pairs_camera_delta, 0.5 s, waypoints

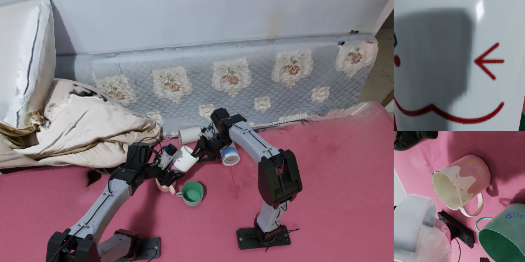R -5 109 840, -72 57 40, 68 50 54, 35. L -74 147 819, 76 4 65, 52 57 -64, 66. Camera 952, -3 -57 -82

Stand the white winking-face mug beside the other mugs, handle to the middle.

R: position x=+0 y=-3 z=-10 rotation rx=+2.1 ry=-0.1 rz=+0.5 grip=+1 | L: position x=+0 y=+0 z=+0 rotation rx=-0.2 ry=-0.3 rz=+0.1 grip=-41
